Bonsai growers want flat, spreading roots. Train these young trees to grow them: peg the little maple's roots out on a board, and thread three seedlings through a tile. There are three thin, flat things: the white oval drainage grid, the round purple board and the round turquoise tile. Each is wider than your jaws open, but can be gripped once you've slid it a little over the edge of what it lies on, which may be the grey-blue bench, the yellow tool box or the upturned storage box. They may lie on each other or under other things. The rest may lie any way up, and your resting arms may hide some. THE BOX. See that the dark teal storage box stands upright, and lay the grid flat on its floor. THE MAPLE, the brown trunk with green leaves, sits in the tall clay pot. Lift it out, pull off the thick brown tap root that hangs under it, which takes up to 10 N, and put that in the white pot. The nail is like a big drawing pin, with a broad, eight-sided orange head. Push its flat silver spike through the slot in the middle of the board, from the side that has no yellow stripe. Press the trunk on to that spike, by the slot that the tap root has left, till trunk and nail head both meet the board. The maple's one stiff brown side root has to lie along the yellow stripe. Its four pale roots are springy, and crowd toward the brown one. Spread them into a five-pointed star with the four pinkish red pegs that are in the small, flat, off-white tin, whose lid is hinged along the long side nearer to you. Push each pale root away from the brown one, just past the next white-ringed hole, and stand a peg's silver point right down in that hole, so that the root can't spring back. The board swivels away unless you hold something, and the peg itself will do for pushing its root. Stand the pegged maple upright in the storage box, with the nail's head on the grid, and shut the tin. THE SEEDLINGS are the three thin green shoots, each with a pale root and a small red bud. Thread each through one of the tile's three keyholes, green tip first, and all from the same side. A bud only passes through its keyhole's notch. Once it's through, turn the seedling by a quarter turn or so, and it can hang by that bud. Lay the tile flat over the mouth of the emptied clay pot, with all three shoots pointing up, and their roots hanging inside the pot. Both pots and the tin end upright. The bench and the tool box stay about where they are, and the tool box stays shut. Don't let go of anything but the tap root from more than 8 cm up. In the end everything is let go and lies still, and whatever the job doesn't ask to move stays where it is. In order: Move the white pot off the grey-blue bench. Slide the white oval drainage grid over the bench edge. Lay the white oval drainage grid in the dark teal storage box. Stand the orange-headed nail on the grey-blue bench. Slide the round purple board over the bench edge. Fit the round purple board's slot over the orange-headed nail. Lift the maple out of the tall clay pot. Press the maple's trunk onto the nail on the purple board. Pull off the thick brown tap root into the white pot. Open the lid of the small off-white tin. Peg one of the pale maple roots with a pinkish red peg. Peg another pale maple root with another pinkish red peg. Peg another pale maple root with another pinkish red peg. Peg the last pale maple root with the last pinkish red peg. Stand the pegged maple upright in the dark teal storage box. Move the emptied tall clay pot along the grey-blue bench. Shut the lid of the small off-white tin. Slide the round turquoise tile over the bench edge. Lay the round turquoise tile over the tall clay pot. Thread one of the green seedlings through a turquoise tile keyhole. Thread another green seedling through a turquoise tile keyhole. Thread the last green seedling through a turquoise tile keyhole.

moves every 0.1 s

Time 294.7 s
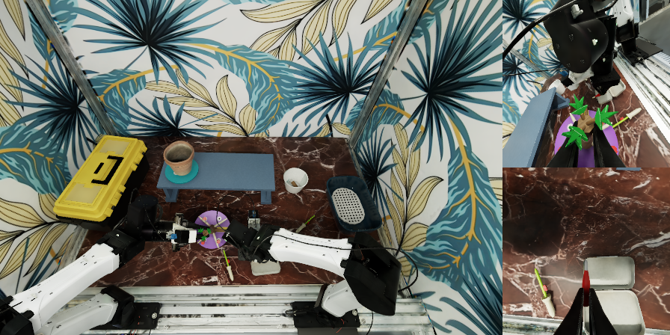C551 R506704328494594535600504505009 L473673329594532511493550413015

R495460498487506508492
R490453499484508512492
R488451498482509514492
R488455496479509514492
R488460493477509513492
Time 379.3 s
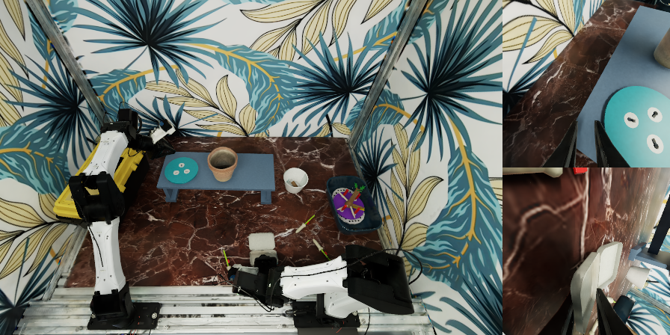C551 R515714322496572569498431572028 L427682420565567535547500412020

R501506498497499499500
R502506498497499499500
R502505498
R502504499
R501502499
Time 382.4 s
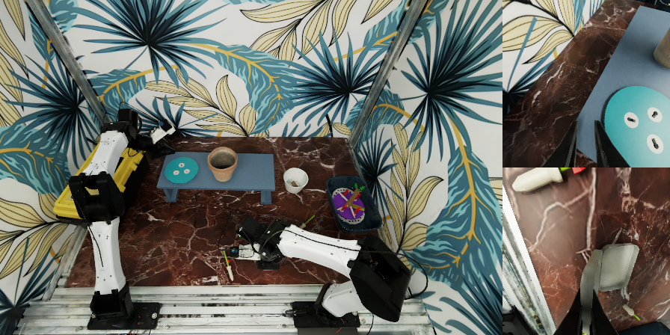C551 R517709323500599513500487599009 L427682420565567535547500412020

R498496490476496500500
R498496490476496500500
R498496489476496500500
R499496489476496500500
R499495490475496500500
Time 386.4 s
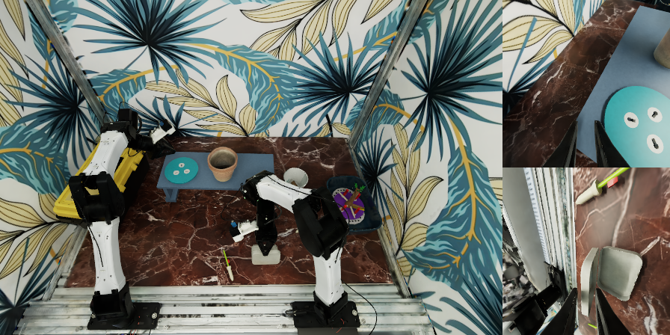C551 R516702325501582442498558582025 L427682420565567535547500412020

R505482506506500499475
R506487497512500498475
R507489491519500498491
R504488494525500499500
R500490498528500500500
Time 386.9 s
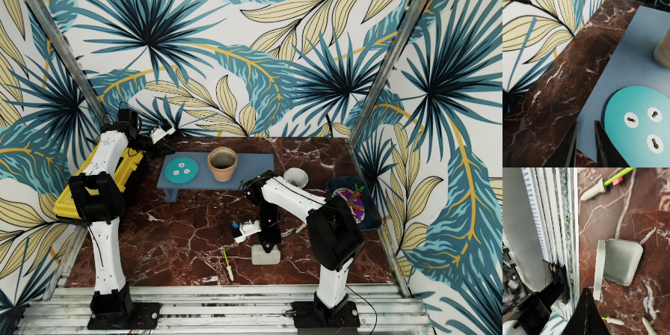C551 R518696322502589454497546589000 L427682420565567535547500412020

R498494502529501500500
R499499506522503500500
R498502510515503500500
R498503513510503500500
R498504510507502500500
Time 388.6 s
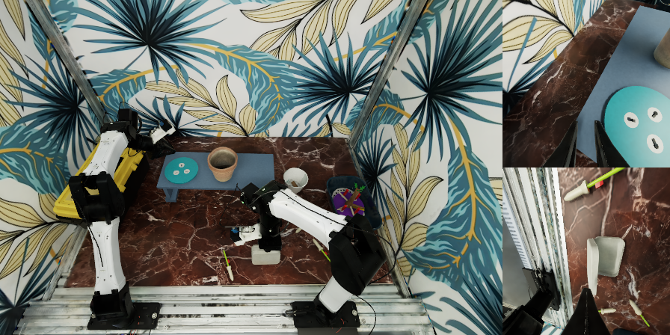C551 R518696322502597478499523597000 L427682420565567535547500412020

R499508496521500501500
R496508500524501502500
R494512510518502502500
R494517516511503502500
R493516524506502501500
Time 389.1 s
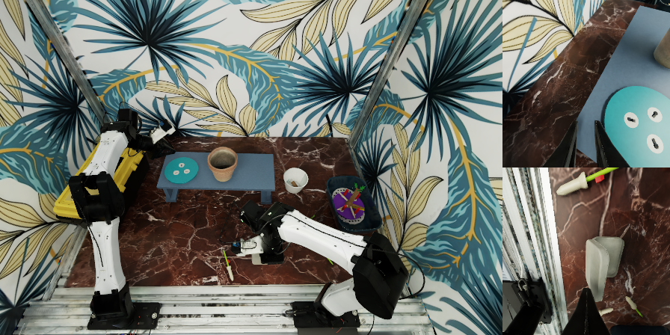C551 R518700320501600497497503600000 L427682420565567535547500412020

R494514526504501501500
R495515527
R495514526
R494515525
R493516524
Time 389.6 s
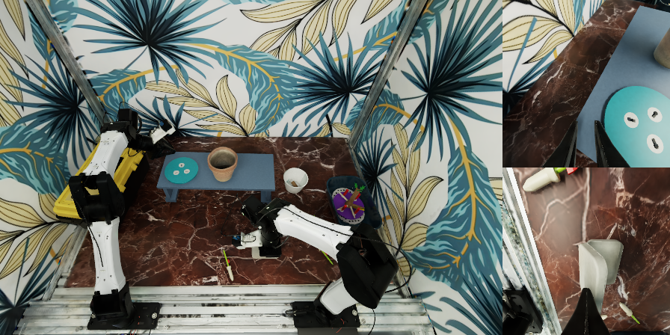C551 R518705327501600498500502600000 L427682420565567535547500412020

R493516522
R493516520
R494513516
R496512512
R497512509
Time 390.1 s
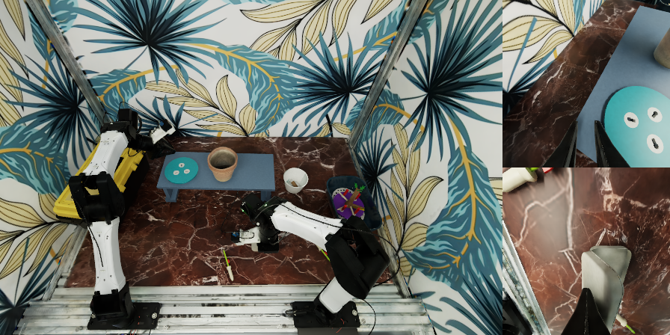C551 R517709332500600500499500600000 L427682420565567535547500412020

R498513507
R500515505
R500516505
R500516505
R500512505
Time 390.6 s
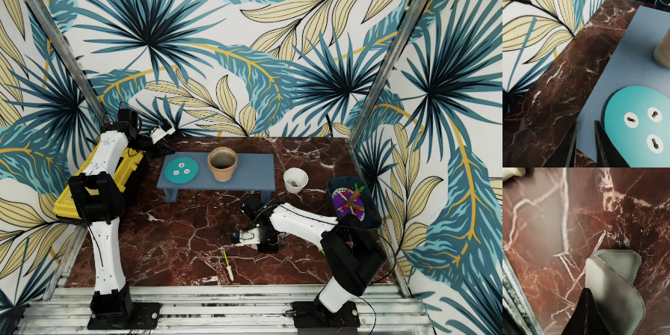C551 R517713333500600500498500600000 L427682420565567535547500412020

R500509505
R500507504
R500506504
R500506503
R500506503
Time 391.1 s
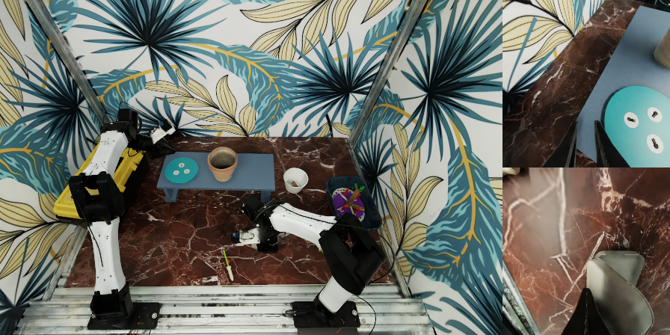C551 R517714333499600500498500600000 L427682420565567535547500412020

R500505502
R500503502
hold
hold
hold
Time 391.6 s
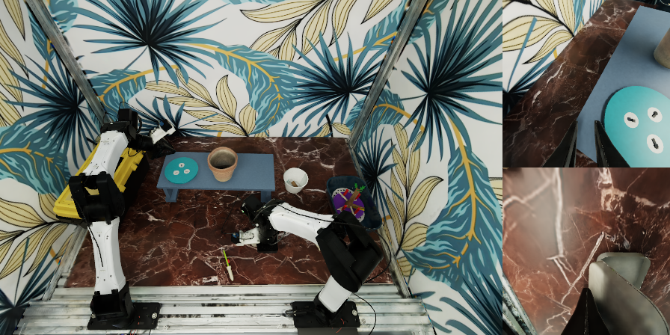C551 R517715334500600500498500600000 L427682420565567535547500412020

hold
R500498500
R499495500
R499492501
R499488501
R499479501
R499471501
R500465500
R501462498
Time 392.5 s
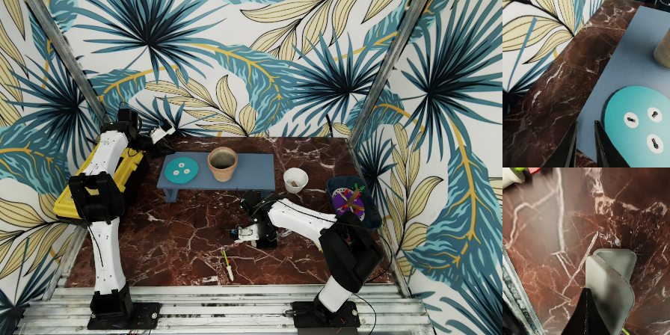C551 R516709335500600500498500600000 L427682420565567535547500412020

R502470497
R503480496
R503488495
R502490496
R501490498
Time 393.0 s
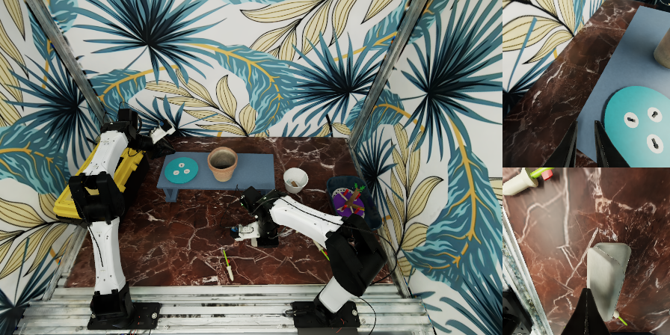C551 R517705334501600499498501600000 L427682420565567535547500412020

R500490499
R499491500
R498493501
R499496500
hold
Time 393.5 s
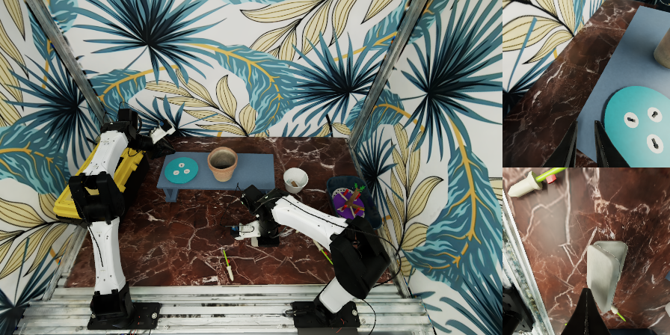C551 R517703334500600500498500600000 L427682420565567535547500412020

hold
hold
hold
R500493501500500500514
R501486501500500500508
R500486507500500500506
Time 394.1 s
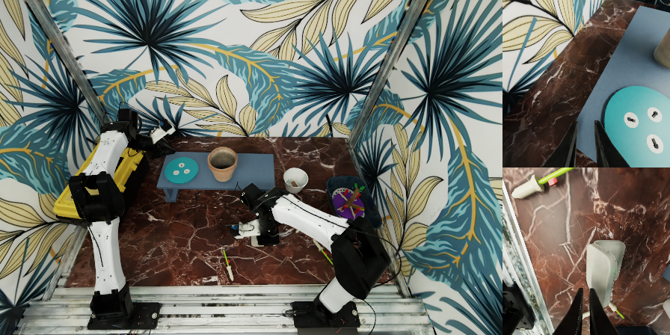C551 R517700335500600500498500600009 L427682420565567535547500412020

R501490511
R502497510
R503504509499500498500
R503508508498500498500
R503509509498500498500
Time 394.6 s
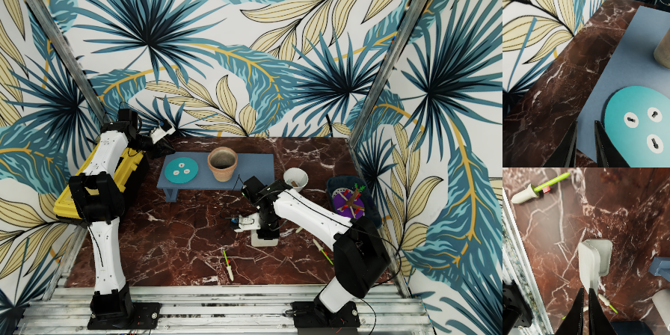C551 R516697338498600502499498600008 L427682420565567535547500412020

R502508511
R501507508
R500511505
R500514503
R500515503
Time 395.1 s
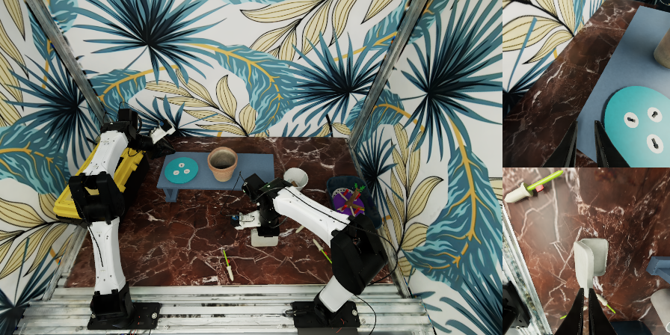C551 R517697340498600502499498600008 L427682420565567535547500412020

R500514503
R501513502
R502512501498499498500
R502512501498499498500
R502512501498499498500
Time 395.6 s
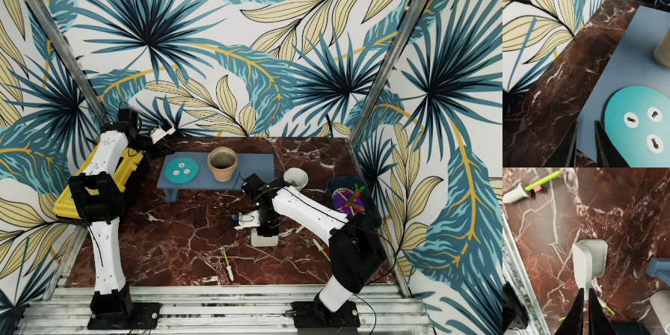C551 R516698341499600502499498600008 L427682420565567535547500412020

R502511500
R502507500
R502503500
R501501500
hold
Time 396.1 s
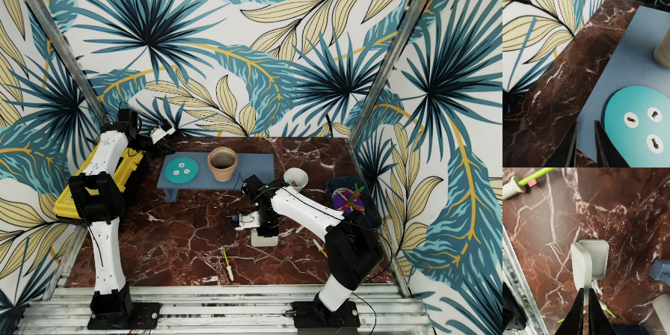C551 R517700341500600501498499600008 L427682420565567535547500412020

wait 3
R500501500
R500502500
R500504500499501500500
R500505500
R500506505
R500506509
R499507513
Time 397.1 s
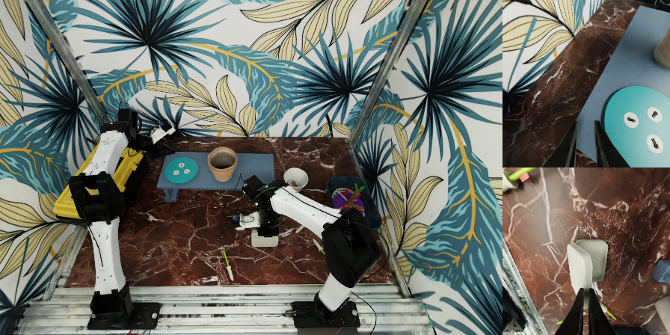C551 R518703342501600500499500600008 L427682420565567535547500412020

R498507514
R496506515
R495504517
R494504517
R493505517502500502500
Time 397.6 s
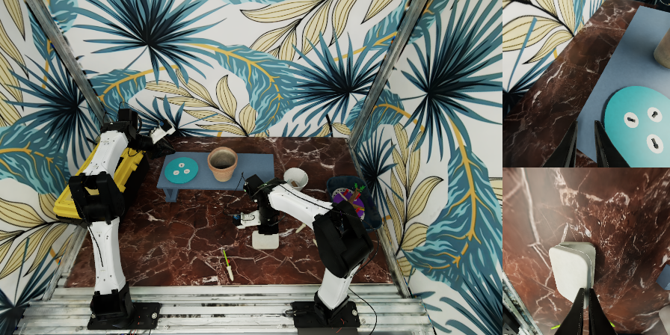C551 R518708346502600498499502600008 L427682420565567535547500412020

R493506516502500502500
R493507516503500502500
R494503513503500502500
R495502511503500502500
R496503509
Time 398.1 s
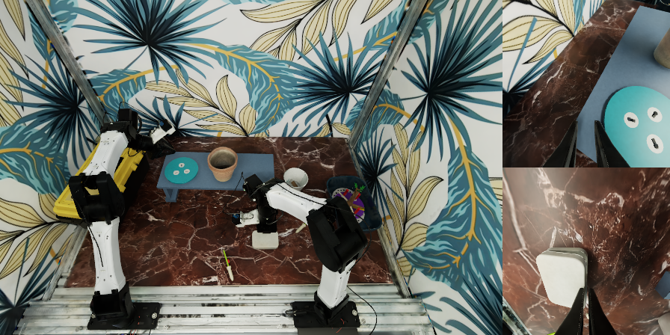C551 R517711349502600499499501600008 L427682420565567535547500412020

R497504509
R497506507
R498508506
R498508505
R499507504
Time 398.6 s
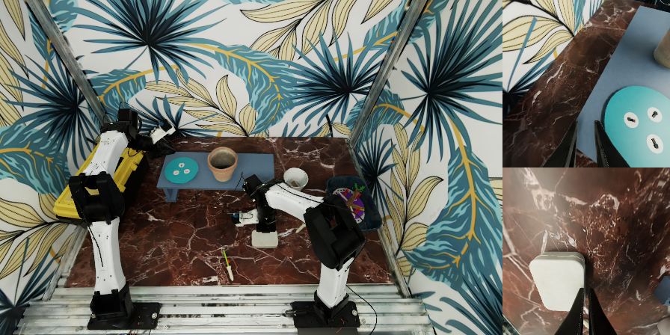C551 R517714350501600500499500600008 L427682420565567535547500412020

R500504503
R500502502
R500502502
R500502502
R500502502
R500502502
R500502502
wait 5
R500502498
R501503495
R501503489
R501503483
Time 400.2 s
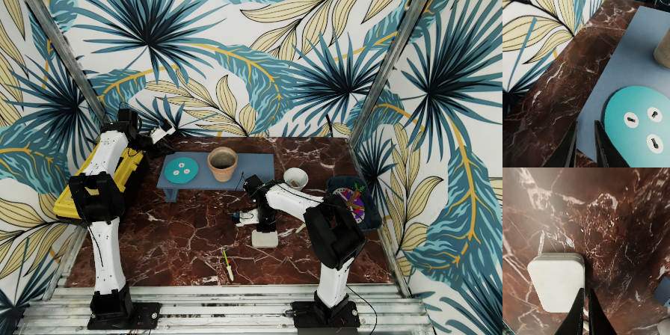C551 R517714351500600501499499600008 L427682420565567535547500412020

R501503477
R502503473
R502503467496500498500
R502503463494500498500
R502503461494500498500
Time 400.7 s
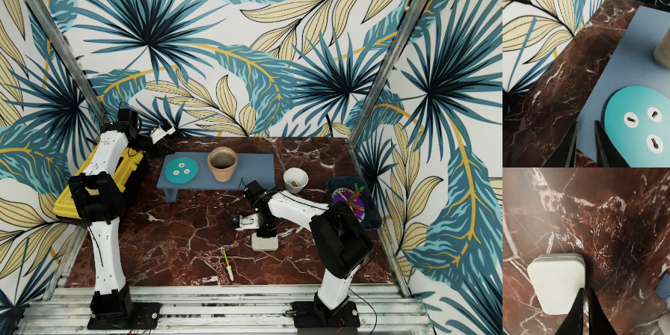C551 R517714347499600507499493600008 L427682420565567535547500412020

R502503461493501498500
R503503466493501498500
R503503473493501498500
R504500478493501499500
R503496479493500499500
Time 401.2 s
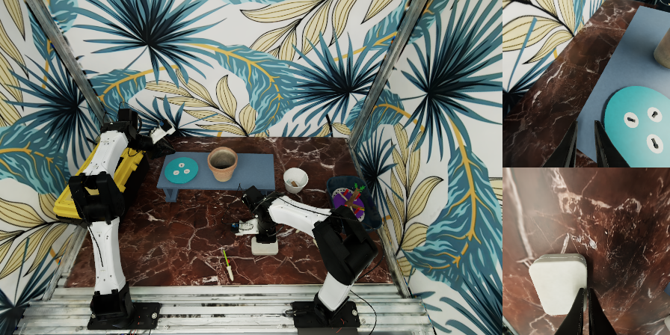C551 R516714343499600507500493600008 L427682420565567535547500412020

R503487479493500499500
R503478479493500499500
R503467480494500499500
R499456486496500501500
R495459492
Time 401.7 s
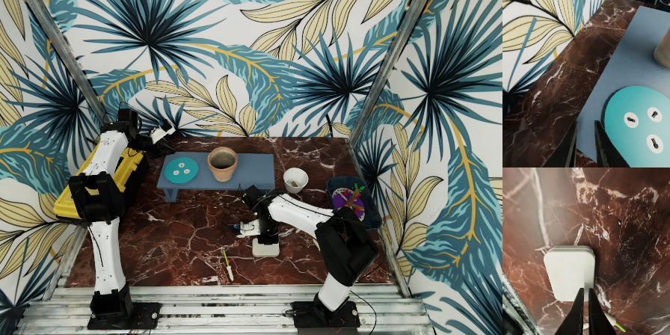C551 R518710340503600501500499600008 L427682420565567535547500412020

R495468493500500503500
R497479491
R497483491
R495483494
R494483495501500503500
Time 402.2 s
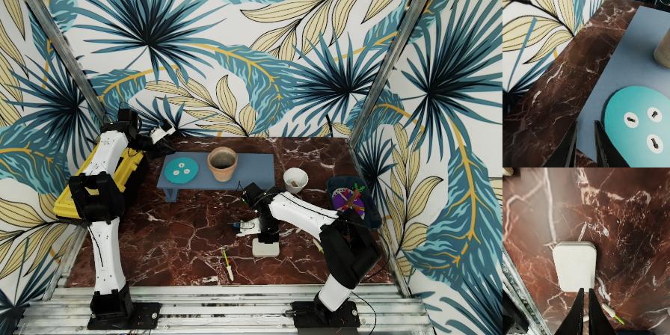C551 R518706338503600499500501600008 L427682420565567535547500412020

R495484497502500504500
R496488498501500503500
R499494499
hold
R500502500
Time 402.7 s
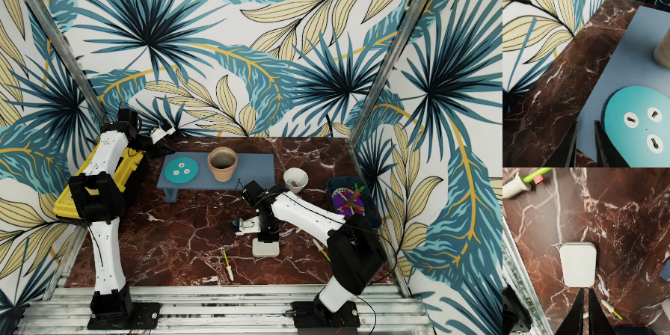C551 R517702338500600501500499600008 L427682420565567535547500412020

R500502500
R500502501
R500502501
R500502501
R500502501
R500502501
R500502501
R500502501
R501508509
R502514518
R501519526
R501520532
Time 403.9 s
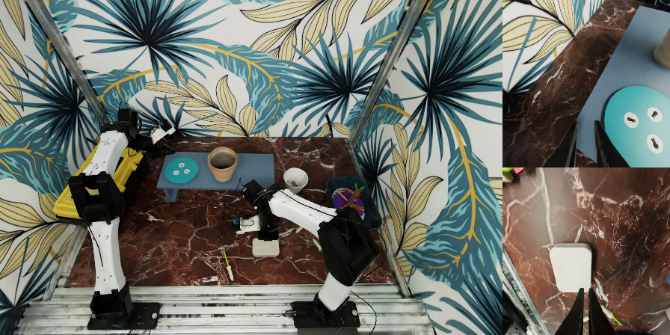C551 R518707341502600498500502600008 L427682420565567535547500412020

R499520526503499502500
R498520518503499502500
R498521510502499502500
R500524504
R503521496
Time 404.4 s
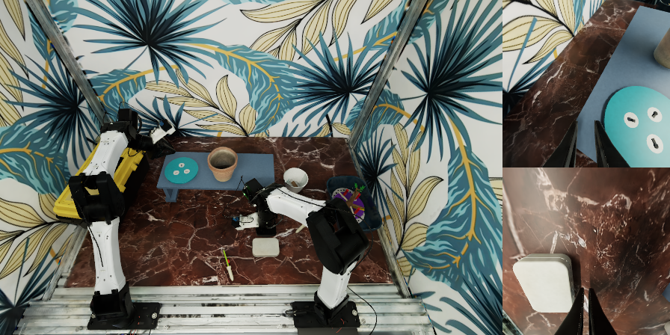C551 R517715347500600500500500600008 L427682420565567535547500412020

R503515491
R502508488
R501504486
R501501484
R499497484
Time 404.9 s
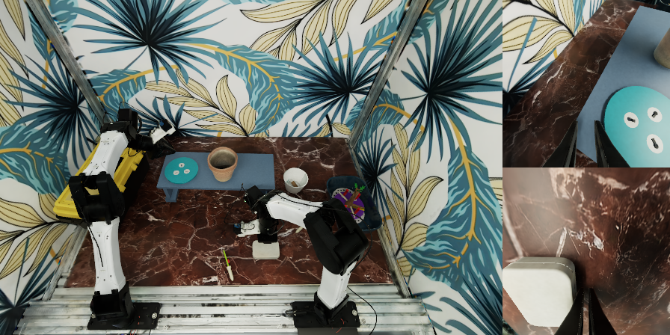C551 R518719342502600498500502600008 L427682420565567535547500412020

R499495489
R499495494
R500493500
R501490503
R501480503
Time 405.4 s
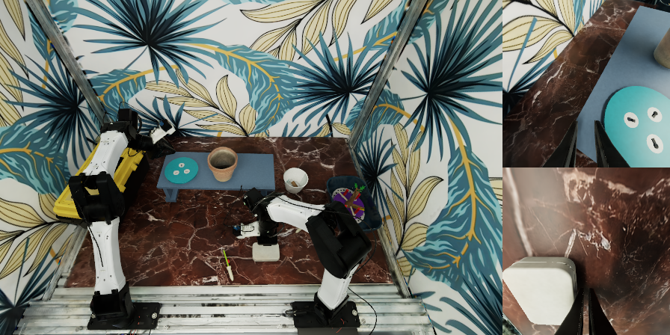C551 R518718341501600499500501600008 L427682420565567535547500412020

R500469503
R500461501
R502457499
R504468496
R506481493
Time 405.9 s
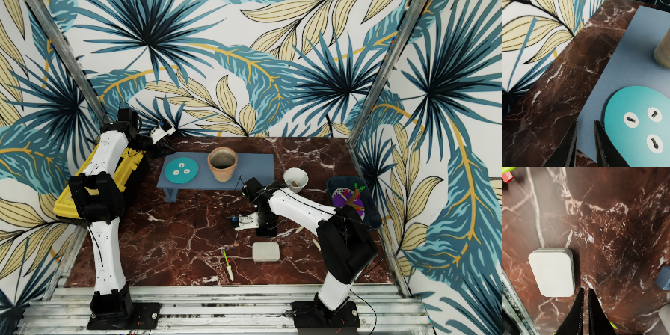C551 R516706343499600501500499600008 L427682420565567535547500412020

R506492492
R505494494
R503494496
R503494497
R502495498
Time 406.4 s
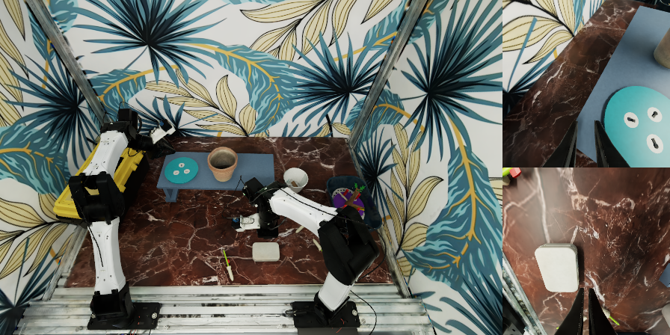C551 R518705342501600499500501600008 L427682420565567535547500412020

R501496499
hold
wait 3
L500505500
L500509500
L500512500
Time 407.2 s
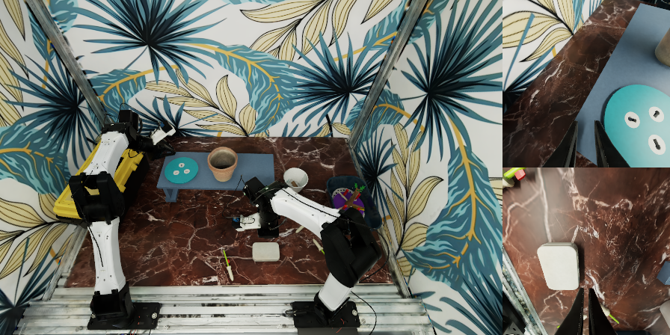C551 R518704342500600500500500600008 L427684420566568533547498412020

L499507501
L499503502
L500501502504500500500
L500502501503500500500
L501501500503500500500
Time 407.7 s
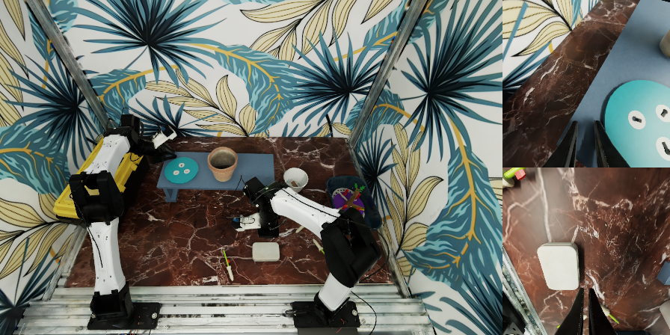C551 R518704342500600500500500600008 L427688419566568533547498412020

L502501499
L502501499
L501500499
hold
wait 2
L502501498
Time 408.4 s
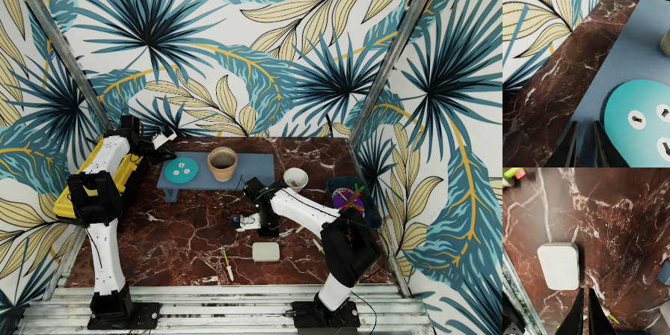C551 R518704341500600500500500600008 L428688419566567535547500412020

L503503497
L505503494
L505504492
L506504489
L507504488
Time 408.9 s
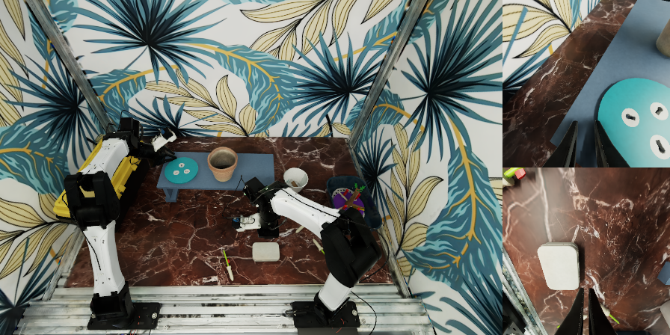C551 R518705341500600500500500600008 L428688417566566536547501412020

L510504485
L512504483
L512504486
L512504489
L510504492
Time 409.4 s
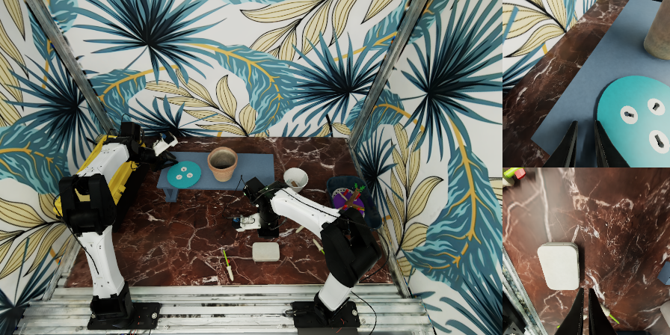C551 R518705341500600500500500600008 L430688411566566536547501412020

L509504491
L509504490
L508504492
L508504493
L509504493
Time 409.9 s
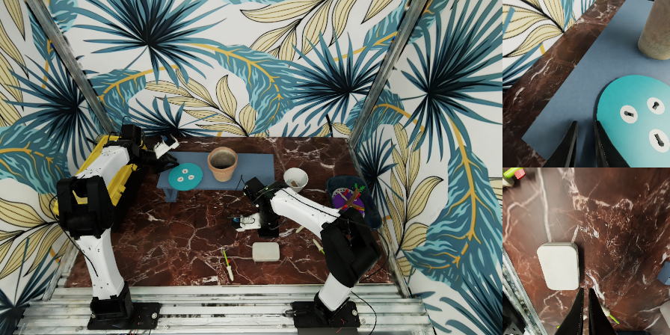C551 R518705342500600500500500600008 L432688408566566536547501412020

L508504492
L508504493
L506504496
L505504498
L505504498
L505504498
L505504498
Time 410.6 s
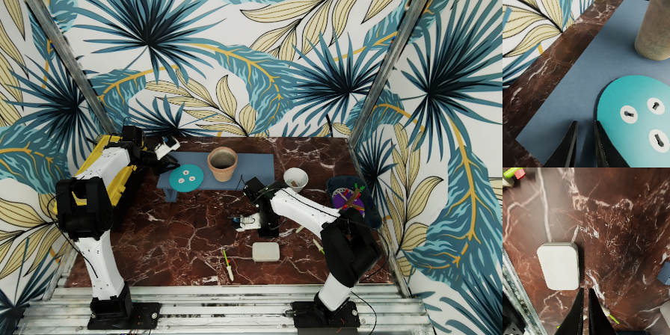C551 R518705342500600500500500600008 L433688407566566536547501412020

L504504498
L503504498
L501503498
L500503498
L500503498
L500503498
L500503498
L500503498
L500503499
L500503499
L500503499
L500503499
L499498502
L498494505500500500500
L496487507
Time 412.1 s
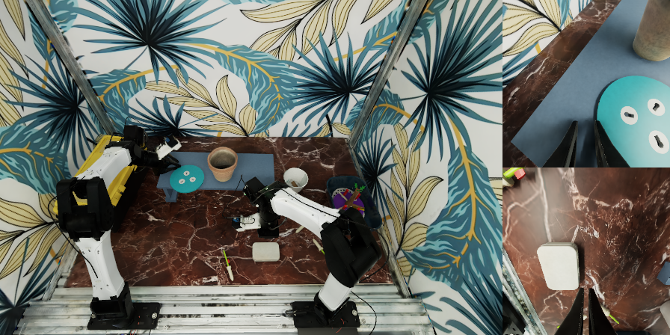C551 R518705342500600500500500600008 L434688406565568535547500412020

L495481511
L495474514503500499500
L494472514503500499500
L494481511
L494490509
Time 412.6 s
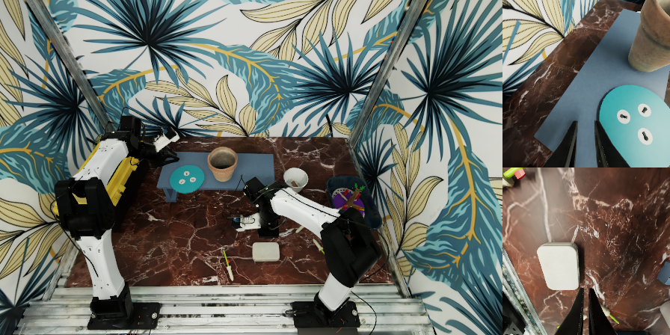C551 R518705342500600500500500600008 L434679408565568535547500412020

L494497502501499497535
L493496497502497495535
L493494493502496494519
L494484492504496492500
L493469496509495492500
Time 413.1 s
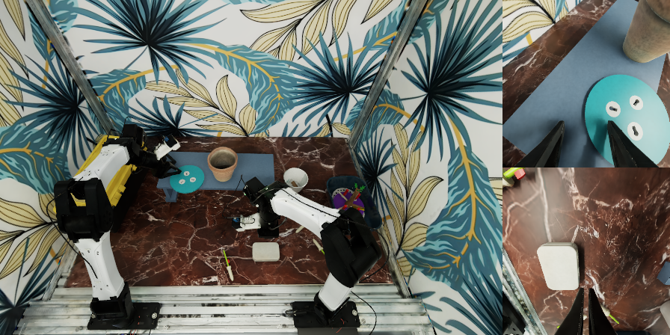C551 R518705342500600500500500600008 L434686401565570529549490414054

L492464498511494491500
L492466497510494490500
L493470498509494490500
L493472494508493488500
L493472489507492486500
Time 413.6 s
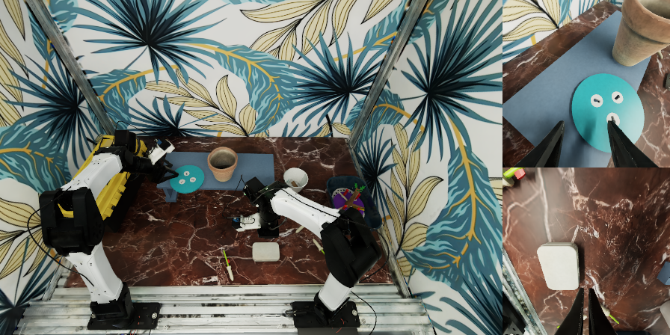C551 R518705342500600500500500600008 L433683393568565534555485418054

L493470485507490484500
L493467484507488482500
L494467484507486480500
L494467484506485479500
L494467485506484478500
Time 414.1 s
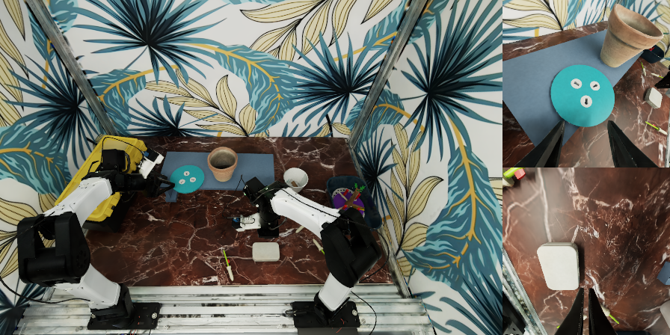C551 R518705342500600500500500600008 L432681379572555543565469431054

L494467487506484477500
L495468488506484477500
L495468489506483477500
L496469491506483477500
L495468492506483477500
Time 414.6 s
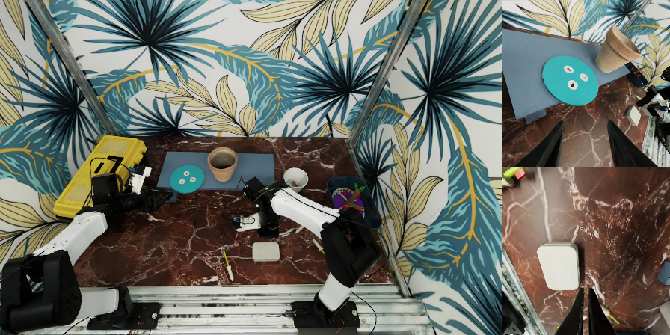C551 R518705342500600500500500600008 L432681367572541557569448450054

L495469495506482477500
L495469497506482477500
L495471499506481478500
L495471501506481479500
L497472502506480479500
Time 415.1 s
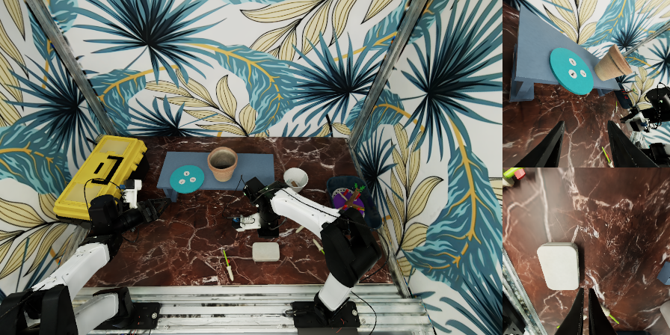C551 R518705342500600500500500600008 L433682360566528570562427471054

L497472504506480479500
L497473506506479478500
L496474508506479478500
L496474510507478477500
L495474511507477477500
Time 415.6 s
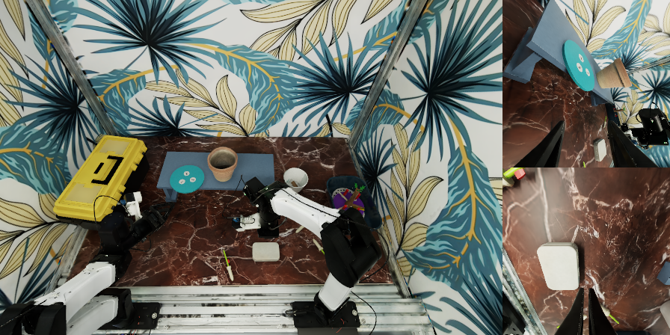C551 R518705342500600500500500600008 L436685357555521581548413491054

L495474514507476476500
L494476517507476476500
L493478520506476476500
L492476520507476476500
L493473522509477477500
